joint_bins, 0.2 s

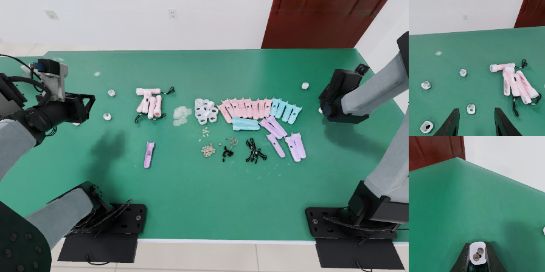R joints -6 122 44 51 36 16, 445 -454 19, 66 -66 -37, -70 -71 1, 19. L joints 36 57 26 -4 38 23, 292 398 146, 88 -11 -45, -12 -99 0, 42. Camera -68 43 522, 53 3 -85, 2 -100 -2

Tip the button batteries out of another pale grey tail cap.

129 109 123 125 125 120 44 128 128 128 128 128 128 120
